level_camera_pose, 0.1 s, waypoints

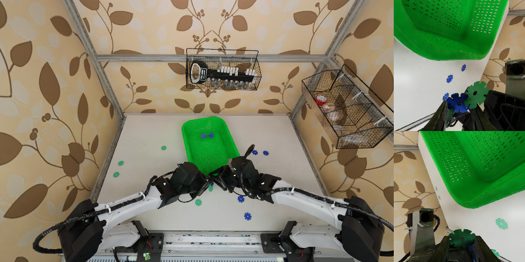R 69 729 342, -71 59 38, 48 80 -34, 31. L 51 741 321, 70 61 36, 51 -79 35, 31. Camera 882, 0 77 64, 100 0 0
R517682335429559538548580466031 L513685330570561536551421535031

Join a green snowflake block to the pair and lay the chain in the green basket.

R517683335430561536550579464020 L513687328570562535552422535044
